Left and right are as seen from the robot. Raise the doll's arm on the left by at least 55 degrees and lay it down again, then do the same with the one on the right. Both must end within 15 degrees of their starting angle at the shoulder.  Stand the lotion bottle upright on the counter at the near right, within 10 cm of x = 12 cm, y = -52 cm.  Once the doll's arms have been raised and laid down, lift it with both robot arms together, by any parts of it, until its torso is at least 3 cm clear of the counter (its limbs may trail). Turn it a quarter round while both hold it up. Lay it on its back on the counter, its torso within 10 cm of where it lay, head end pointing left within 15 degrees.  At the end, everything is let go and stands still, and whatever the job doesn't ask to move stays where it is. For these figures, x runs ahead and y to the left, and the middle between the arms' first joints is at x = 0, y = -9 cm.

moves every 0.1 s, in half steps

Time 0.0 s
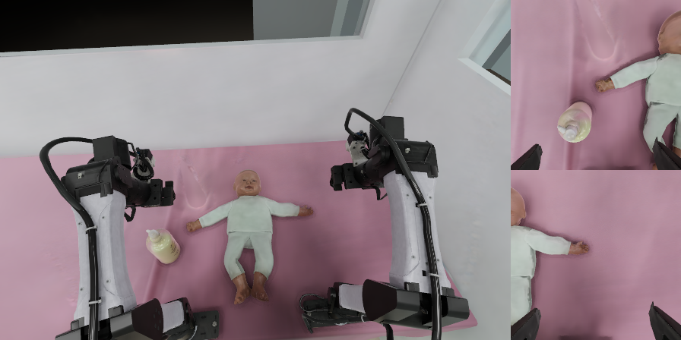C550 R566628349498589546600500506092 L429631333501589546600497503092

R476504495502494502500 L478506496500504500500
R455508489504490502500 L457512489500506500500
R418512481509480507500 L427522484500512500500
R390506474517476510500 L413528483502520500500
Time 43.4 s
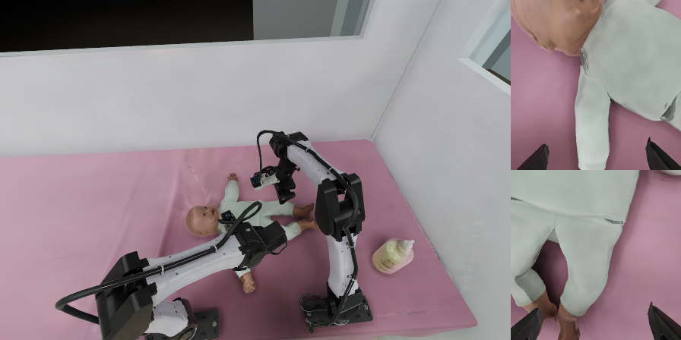C550 R518677369483599497477499597090 L483677316474584548588501547080

hold
hold
hold
hold
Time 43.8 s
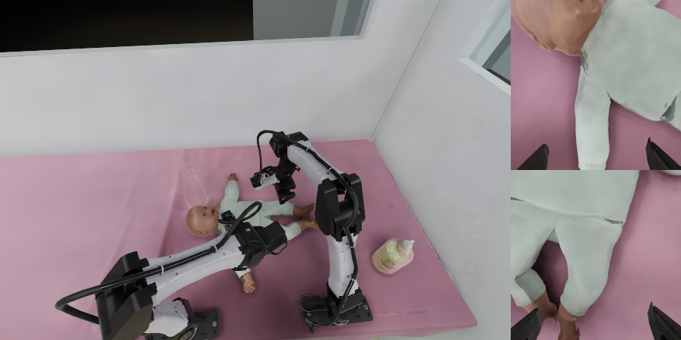C550 R518677369483599497477499597090 L483677316474584548588501547080

done
